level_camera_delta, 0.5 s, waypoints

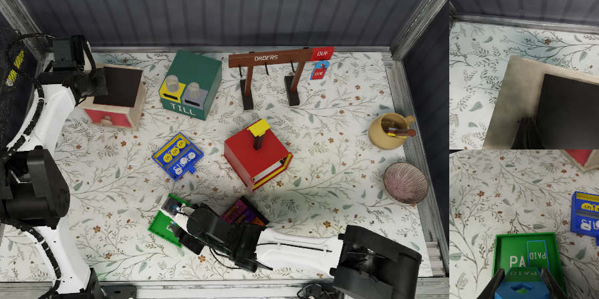R -103 847 177, -69 62 37, 49 2 87, 36. L -349 804 545, -9 81 58, 99 1 13, 0. Camera 928, 1 92 40, 100 -1 0

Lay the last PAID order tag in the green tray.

R491506488507495504496 L505499501501503499500
